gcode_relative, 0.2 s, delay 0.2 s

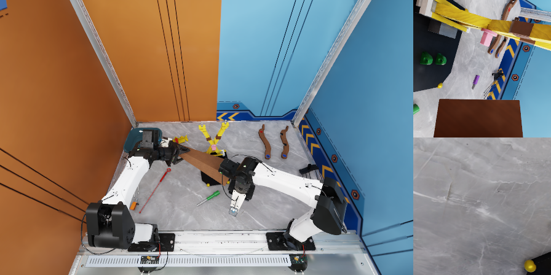R 167 -89 112, 3 -3 -100, 43 90 -2, 45. L 326 153 224, 36 -78 -51, 36 -38 85, 35. Camera -129 51 876, 64 1 -76, 0 -100 -1

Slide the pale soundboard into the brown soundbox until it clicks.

T1 G91 G1 X-3.1 Y-4.8 Z-7.1 A3.0 B5.8 C-3.7 S43.6
T2 G91 G1 X-2.1 Y-1.5 Z7.3 A1.3 B-6.7 C-2.7 S0.0
